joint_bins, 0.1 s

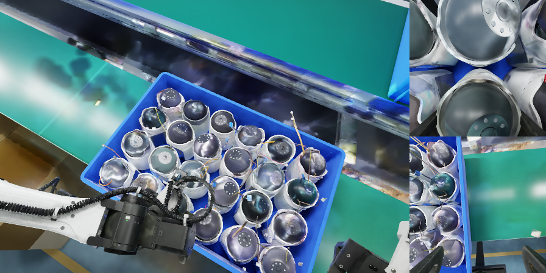R joints -4 62 78 -78 0 0, 226 -328 270, 46 -4 -89, -8 -100 0, 91. L joints -72 88 64 -58 -23 -70, 153 55 120, 42 0 -91, -1 -100 0, 82. Camera 117 -60 735, 37 20 -90, 48 -88 0

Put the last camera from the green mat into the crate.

128 128 128 128 128 128 247 128 128 128 129 128 128 255
